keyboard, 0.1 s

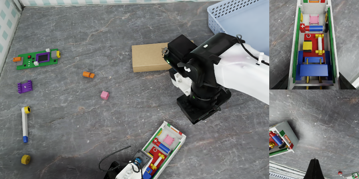R 109 614 248, 4 100 -4, 85 -1 52, 0. L -53 681 108, 42 75 51, 77 0 -64, 72. Camera 713, -8 88 47, 100 9 0

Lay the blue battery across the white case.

R> d4 f2 w2 e1 L> d1 r5 w1 q1 x11
